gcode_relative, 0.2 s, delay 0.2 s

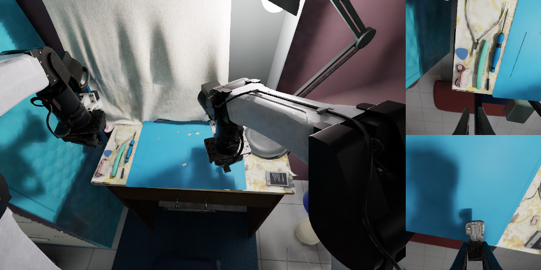R 347 -34 63, 2 0 -100, 29 -96 1, 19. L 356 312 118, 2 0 -100, 15 -99 0, 13. Camera 62 -7 570, 59 7 -80, 7 -100 -3

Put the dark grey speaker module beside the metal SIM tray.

T1 G91 G1 X-5.5 Y-23.0 Z-10.0 A-0.1 B0.2 C-1.9 S13.9
T2 G91 G1 X-0.5 Y-0.1 Z-8.9 A0.0 B0.0 C0.0 S12.1
